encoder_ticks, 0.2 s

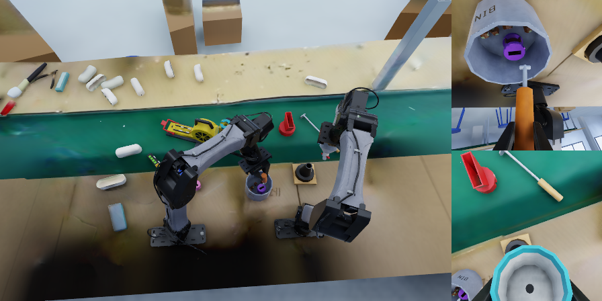R joints -22 69 79 -77 0 -2, 236 -321 233, 35 -14 -93, -35 -94 1, 56. L joints -51 101 88 -72 30 -78, 155 -87 154, -34 -37 -87, 47 -86 18, 18. Camera -193 49 982, 48 -1 -88, -6 -100 -2
1797,2835,2945,1173,2052,2028,56,1471,3193,3050,1232,2393,1159,18

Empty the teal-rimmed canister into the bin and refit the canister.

1797,2835,2945,1173,2052,2028,14,1468,3175,3063,1192,2407,1148,0
